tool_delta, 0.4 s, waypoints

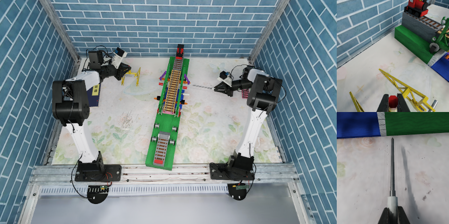R 300 852 640, -81 56 20, 24 1 97, 12. L -197 739 688, 67 44 60, 67 -1 -74, 12. Camera 890, 2 87 49, 100 -2 0

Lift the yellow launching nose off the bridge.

R500500500500500500488 L473502508495497495488
